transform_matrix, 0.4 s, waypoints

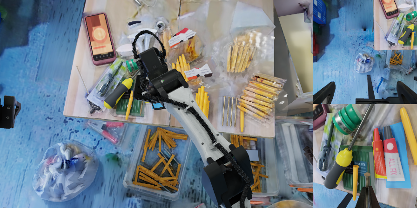R 431 47 70, 21 32 -92, 3 -95 -32, 4. L 274 357 296, 45 1 -89, 2 -100 0, 94. Camera 106 -33 975, 31 4 -95, 13 -99 0
right matrix: 0.976 0.030 0.214 0.431 -0.040 -0.948 0.316 0.047 0.212 -0.317 -0.925 0.070; gripper: 0.004
left matrix: 0.895 0.022 0.446 0.274 0.019 -1.000 0.011 0.357 0.446 -0.001 -0.895 0.296; gripper: 0.094

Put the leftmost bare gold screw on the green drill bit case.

right matrix: 0.988 0.013 0.152 0.425 -0.039 -0.943 0.331 0.065 0.148 -0.333 -0.931 0.045; gripper: 0.000
left matrix: 0.895 0.022 0.446 0.274 0.019 -1.000 0.010 0.357 0.446 -0.001 -0.895 0.296
